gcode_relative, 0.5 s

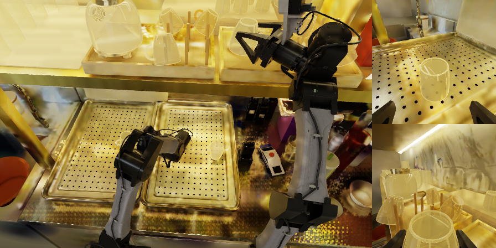R 378 -117 661, 55 82 17, 83 -55 -4, 60. L 428 228 117, 41 89 -20, 90 -43 -3, 90. Camera -184 -6 940, 67 4 -74, 7 -100 1

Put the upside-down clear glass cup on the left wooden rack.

T1 G91 G1 X26.8 Y38.9 Z16.9 A4.6 B-3.4 C0.8 S53.6
T2 G91 G1 X7.5 Y13.2 Z-7.7 A0.6 B0.0 C0.2 S92.0
